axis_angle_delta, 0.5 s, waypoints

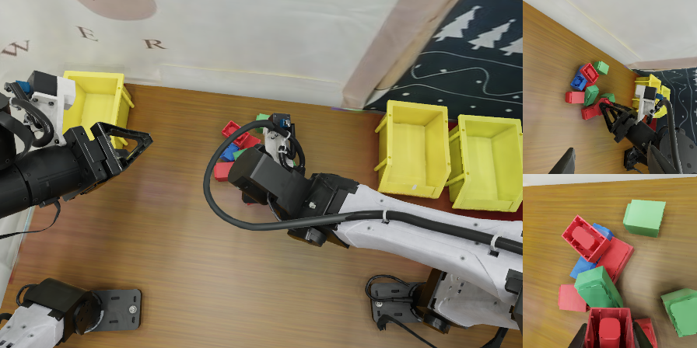R 240 -10 79, 53 27 -80, 5 -96 -29, 31. L 220 162 262, 50 -60 -63, 8 -69 72, 55. Camera 49 -2 728, 27 -2 -96, -2 -100 1

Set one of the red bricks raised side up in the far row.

right position: 0.9 2.1 6.4; rotation: 0.47 0.78 -0.42 24.5; gripper: 0.0
left position: -0.5 -4.3 -1.9; rotation: -0.91 0.35 0.20 12.4; gripper: 5.4
